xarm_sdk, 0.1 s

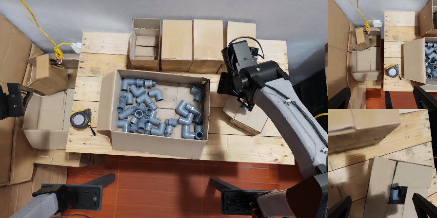R 372 -251 97, 24 -32 -92, -28 -93 25, 91. L 280 351 301, 50 0 -86, 0 -100 0, 92. Camera 154 -2 753, 21 0 -98, 3 -100 0
right.set_servo_cartesian([371.7, -251.2, 97.1, 164.8, -18.3, -11.7])
right.set_gripper_position(845)
left.set_servo_cartesian([279.7, 351.5, 301.3, -179.8, -30.2, -0.3])
left.set_gripper_position(850)

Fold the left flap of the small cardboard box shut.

right.set_servo_cartesian([376.9, -257.4, 74.5, 164.8, -18.5, -10.7])
right.set_gripper_position(850)
left.set_servo_cartesian([279.6, 351.5, 301.5, -179.8, -30.2, -0.3])
